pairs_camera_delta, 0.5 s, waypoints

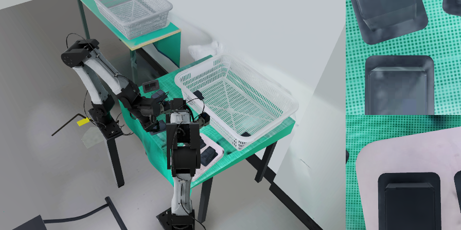R 82 105 1319, 36 38 85, 59 62 -52, 45. L -79 49 1426, 41 45 79, 41 68 -60, 46. Camera 1124, 0 -67 -74

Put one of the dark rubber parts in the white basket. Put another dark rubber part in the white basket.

R: position x=+1 y=+13 z=+8 rotation rx=-2.6 ry=-1.3 rz=+0.1 grip=-19 | L: position x=-2 y=+3 z=+3 rotation rx=-0.5 ry=-0.9 rz=+1.4 grip=-20
